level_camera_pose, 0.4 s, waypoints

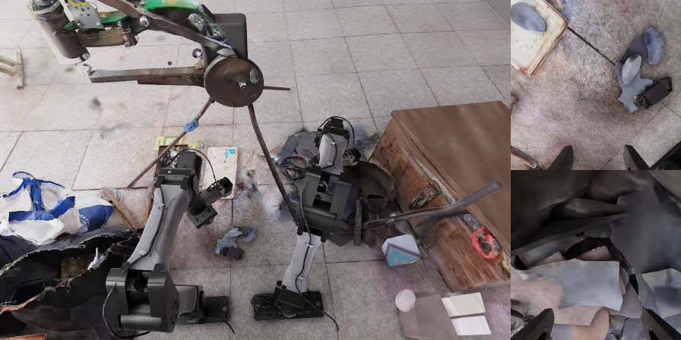R 234 829 500, 19 98 5, 38 -3 -92, 81. L -161 762 338, 11 99 10, 62 1 -78, 46. Camera 901, -1 84 55, 100 2 0
R558707375519598505538497408081 L460690334511599510562501422046

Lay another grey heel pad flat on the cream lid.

R549690356509599511576500435080 L479700335520598508519504402046
